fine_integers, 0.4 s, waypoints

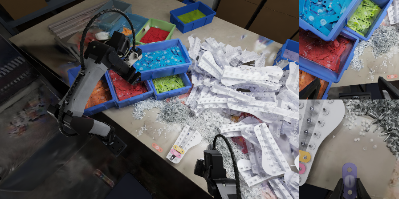R 206 -161 80, 37 14 -92, 35 -94 0, 23. L 276 347 294, 45 -2 -89, -2 -100 1, 93. Camera -8 -3 823, 39 32 -87, 64 -77 0
20621,-16078,8047,-29597,-5292,-6103,2269,27638,34693,29361,30383,-306,7235,9320

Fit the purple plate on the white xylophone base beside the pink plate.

18707,-10361,8906,-25521,-12787,-6048,1788,27626,34684,29366,30379,-309,7234,9320
